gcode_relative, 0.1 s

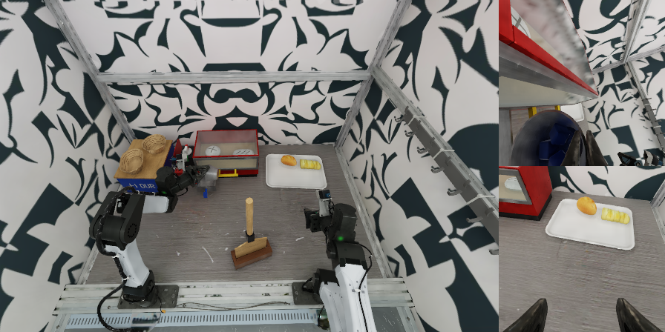R 248 -299 170, 84 12 -54, 15 -99 2, 69. L 456 125 164, 64 -76 -6, -24 -27 93, 8. Camera -120 -47 884, 63 -1 -78, -2 -100 0

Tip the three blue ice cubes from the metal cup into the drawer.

T1 G91 G1 X0.0 Y0.0 Z0.0 A0.0 B0.0 C0.0 S69.8
T2 G91 G1 X1.1 Y1.0 Z0.1 A-0.9 B1.2 C1.3 S0.0
